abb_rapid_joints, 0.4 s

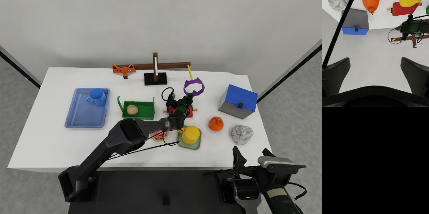R joints -4 1 -30 -3 60 5, 109 -310 322, 89 0 -45, 4 100 7, 99. L joints -57 147 -99 -54 -38 -37, 443 -155 129, 86 -41 -32, -19 33 -93, 3. Camera -4 5 859, 46 -1 -89, 2 -100 2
T_ROB_R: MoveAbsJ [-3.8,1.2,-29.5,-2.9,60.1,4.7], vmax, fine, tool0;
T_ROB_R: g_MoveTo 99.4;
T_ROB_L: MoveAbsJ [-57.1,147.5,-99.0,-54.1,-37.6,-37.0], vmax, fine, tool0;
T_ROB_L: g_MoveTo 2.8;

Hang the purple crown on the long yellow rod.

T_ROB_L: MoveAbsJ [-47.9,163.0,-128.3,-60.1,-26.7,-23.8], vmax, fine, tool0;
T_ROB_L: g_MoveTo 0.0;
